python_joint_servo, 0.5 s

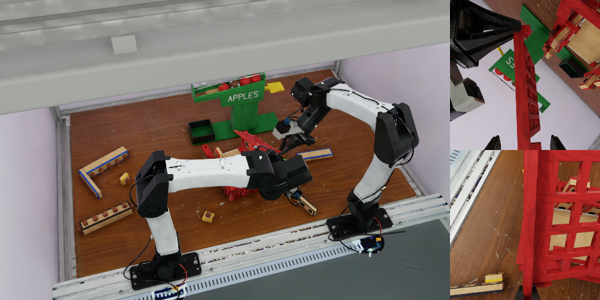R joints 21 84 70 -70 -43 -88, 210 -110 183, -15 65 -74, 95 31 8, 5. L joints -94 85 78 -57 -61 67, 125 -18 265, 86 -27 -44, -14 70 -70, 37. Camera -598 311 1164, 65 -19 -74, -27 -96 1
right.servo_j([0.375, 1.466, 1.228, -1.230, -0.742, -1.534])
right.gripper.move(0.005)
left.servo_j([-1.635, 1.489, 1.354, -0.997, -1.061, 1.170])
left.gripper.move(0.037)

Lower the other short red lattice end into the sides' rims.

right.servo_j([0.375, 1.466, 1.228, -1.227, -0.745, -1.537])
right.gripper.move(0.000)
left.servo_j([-1.586, 1.490, 1.314, -0.860, -1.058, 1.239])
left.gripper.move(0.038)
